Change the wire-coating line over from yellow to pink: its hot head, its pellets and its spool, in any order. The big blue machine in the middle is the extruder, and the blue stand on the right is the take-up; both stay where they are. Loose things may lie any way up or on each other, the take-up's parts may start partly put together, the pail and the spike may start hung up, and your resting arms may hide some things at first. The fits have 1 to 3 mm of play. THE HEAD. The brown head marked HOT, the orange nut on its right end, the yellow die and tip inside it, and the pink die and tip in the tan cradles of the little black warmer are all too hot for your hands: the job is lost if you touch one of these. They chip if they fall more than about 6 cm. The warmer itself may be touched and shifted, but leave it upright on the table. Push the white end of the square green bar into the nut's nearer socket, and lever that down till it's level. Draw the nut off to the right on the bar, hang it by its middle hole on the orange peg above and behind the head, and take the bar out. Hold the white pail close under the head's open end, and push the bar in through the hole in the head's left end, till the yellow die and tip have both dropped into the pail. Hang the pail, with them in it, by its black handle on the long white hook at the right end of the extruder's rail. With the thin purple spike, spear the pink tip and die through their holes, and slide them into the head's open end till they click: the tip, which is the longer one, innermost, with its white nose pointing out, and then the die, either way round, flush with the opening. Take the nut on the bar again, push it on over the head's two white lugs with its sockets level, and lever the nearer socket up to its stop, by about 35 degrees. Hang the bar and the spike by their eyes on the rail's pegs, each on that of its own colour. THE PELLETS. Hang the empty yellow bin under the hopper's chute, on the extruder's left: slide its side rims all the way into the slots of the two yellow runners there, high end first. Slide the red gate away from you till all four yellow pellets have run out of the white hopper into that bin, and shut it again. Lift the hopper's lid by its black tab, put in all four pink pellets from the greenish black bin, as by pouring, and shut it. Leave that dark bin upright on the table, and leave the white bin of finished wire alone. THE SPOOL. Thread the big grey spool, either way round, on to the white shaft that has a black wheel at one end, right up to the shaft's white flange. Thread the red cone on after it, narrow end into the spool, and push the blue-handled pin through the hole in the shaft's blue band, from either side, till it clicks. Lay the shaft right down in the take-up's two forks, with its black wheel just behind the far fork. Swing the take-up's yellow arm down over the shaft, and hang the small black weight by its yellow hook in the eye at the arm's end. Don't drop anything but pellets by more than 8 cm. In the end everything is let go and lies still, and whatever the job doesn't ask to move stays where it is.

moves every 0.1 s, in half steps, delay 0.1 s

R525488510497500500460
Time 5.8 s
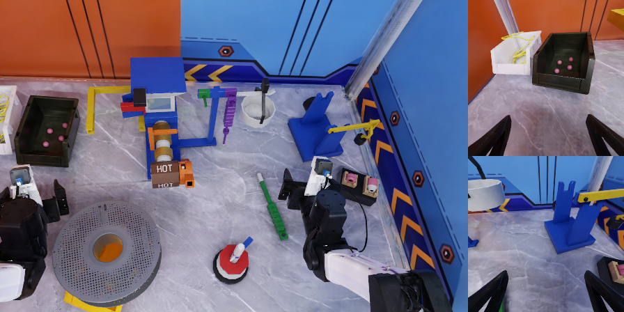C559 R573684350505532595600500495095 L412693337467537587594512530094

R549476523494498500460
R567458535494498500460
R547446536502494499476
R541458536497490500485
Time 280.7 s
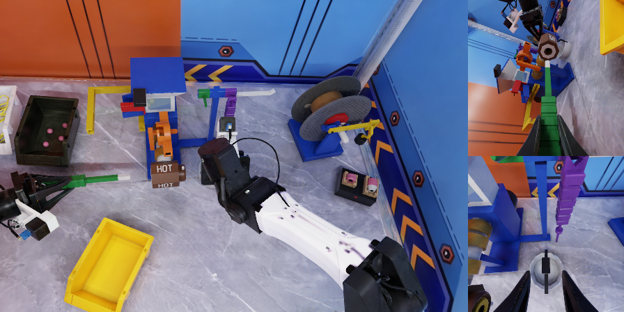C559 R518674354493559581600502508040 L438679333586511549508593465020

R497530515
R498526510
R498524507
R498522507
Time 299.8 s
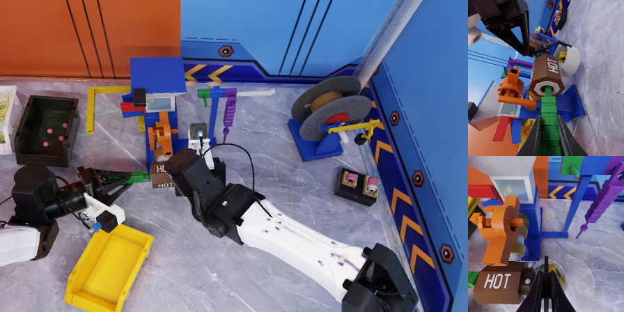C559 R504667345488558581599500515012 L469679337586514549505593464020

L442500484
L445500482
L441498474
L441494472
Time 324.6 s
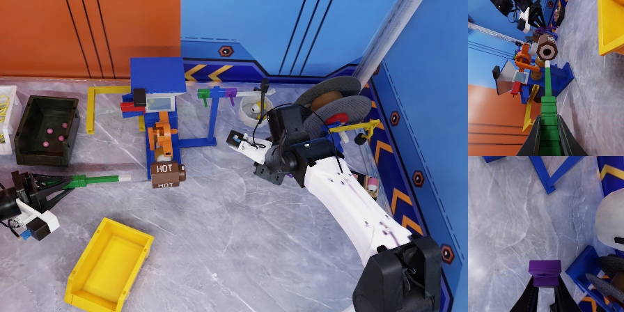C559 R546679353491589546532459586020 L439678333586513549505594465020

R541538465475464458490
R541536465475464458490
R542536463475462458490
R542536463475462458490
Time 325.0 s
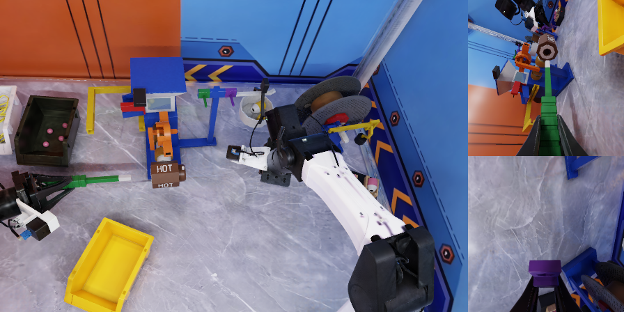C559 R550683351499592538509462592020 L439678333586513549505594465020

R541536462473462457490
R540536463473462457490
R538538459472462455490
R539540456472460455490
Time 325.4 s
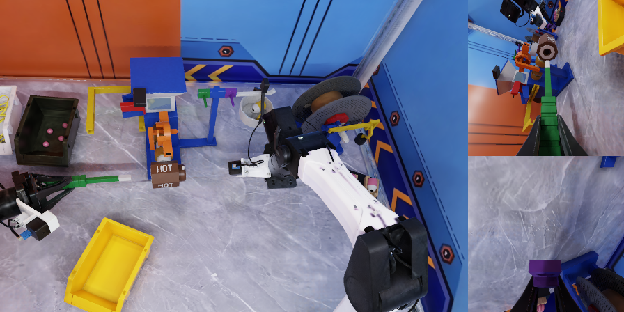C559 R554687349509594532486469594020 L439678333586513549505594465020

R542542451471460454490
R541548443468460454490
R541552441467460452490
R542556442465460451490
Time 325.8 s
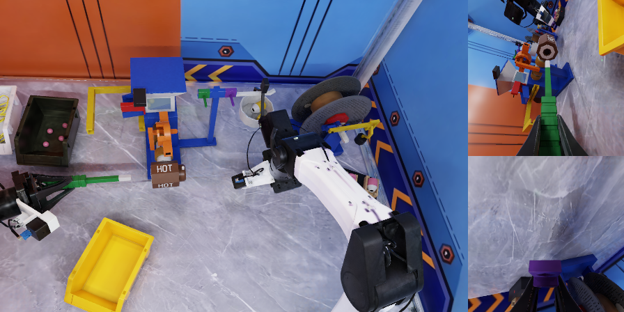C559 R558690347519594529465478591020 L439678333586513549505594465020

R542548453469460452490
R542542463474462454490
R535538470478472466490
R528538471483482475490
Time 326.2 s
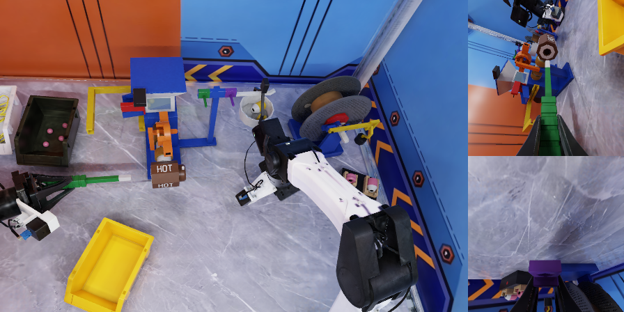C559 R561695346529591528448491585020 L439678333586513549505594465020

R523538469484490482490
R521540469484494485490
R521540469484496485490
R519540467485496486490
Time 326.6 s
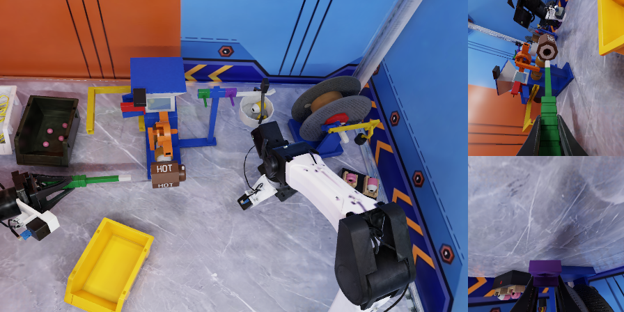C559 R561697347530591529445492583020 L439678333586513549505594465020

R520536465484498487490
R520528465484498487490
R520524465484498487490
R518522463484498487490
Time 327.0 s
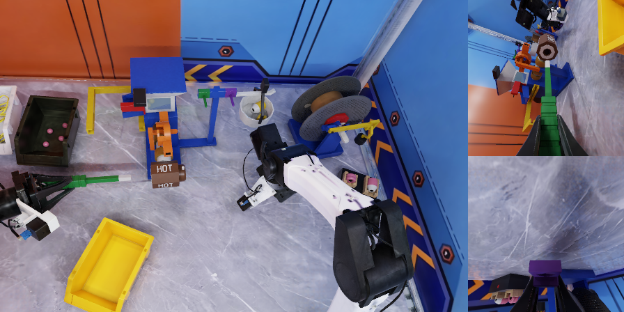C559 R561699348530591530444492582020 L439678333586513549505594465020

R518522460484500487490
R520522459483500486490
R518520463484500487490
R516514473488500489490
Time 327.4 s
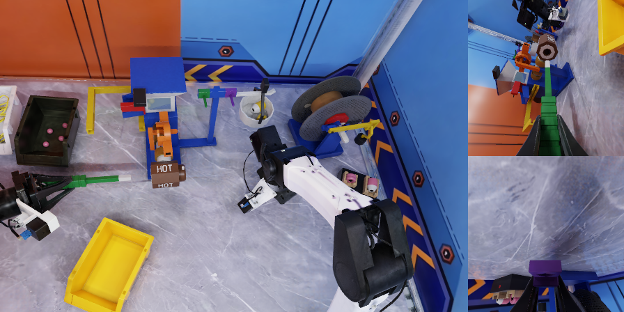C559 R563701345533591527444496583020 L439678333586513549505594465020

R508506482492500494490
R503502492
hold
hold
